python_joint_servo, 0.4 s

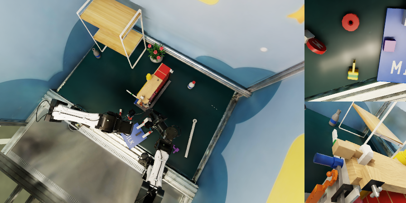R joints 10 69 24 35 -57 -41, 277 -115 199, 39 91 -13, 80 -27 53, 19. L joints -70 103 93 -80 -5 -50, 124 3 149, 8 2 -100, -35 -93 -5, 35. Camera 183 -180 1007, 18 11 -98, 53 -84 1
right.servo_j([0.173, 1.207, 0.419, 0.605, -0.996, -0.713])
right.gripper.move(0.019)
left.servo_j([-1.215, 1.791, 1.624, -1.399, -0.084, -0.873])
left.gripper.move(0.035)

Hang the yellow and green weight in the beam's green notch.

left.servo_j([-1.153, 1.829, 1.547, -1.405, 0.089, -0.735])
left.gripper.move(0.036)
